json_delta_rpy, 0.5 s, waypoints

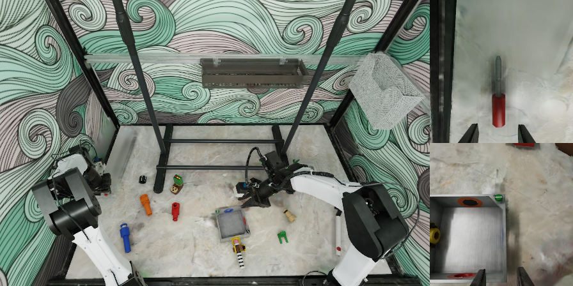R 276 -41 87, -12 69 -71, 98 17 0, 25. L 348 519 30, 4 2 -100, 22 -97 -1, 34. Camera -52 74 844, 63 -1 -78, -1 -100 1

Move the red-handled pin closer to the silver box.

{"right": {"position": {"x": -0.2, "y": -0.1, "z": 0.0}, "rotation": {"roll": -0.1, "pitch": 0.0, "yaw": 0.0}}, "left": {"position": {"x": 4.1, "y": 0.2, "z": -13.8}, "rotation": {"roll": -0.1, "pitch": -0.4, "yaw": -0.4}}}
